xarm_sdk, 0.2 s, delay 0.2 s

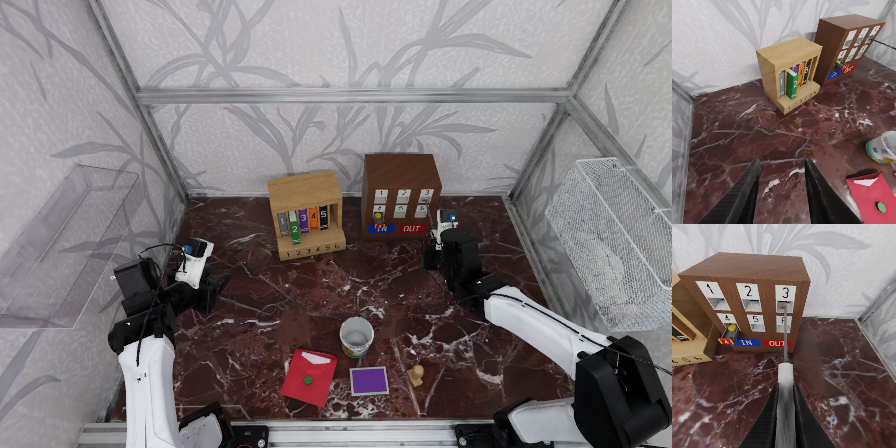R 409 -198 189, 89 -1 -45, 1 -100 4, 16. L 288 316 231, 78 -37 -50, -42 -91 1, 44. Camera -119 59 889, 64 0 -77, -1 -100 0
right.set_servo_cartesian([408.9, -197.6, 189.4, 174.6, -63.1, 5.4])
right.set_gripper_position(140)
left.set_servo_cartesian([287.8, 316.4, 230.6, 179.0, -60.0, -24.3])
left.set_gripper_position(402)

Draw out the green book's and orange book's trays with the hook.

right.set_servo_cartesian([416.2, -198.5, 189.3, 173.9, -63.2, 5.9])
right.set_gripper_position(0)
left.set_servo_cartesian([287.8, 316.4, 230.7, 179.1, -60.1, -24.3])
left.set_gripper_position(405)
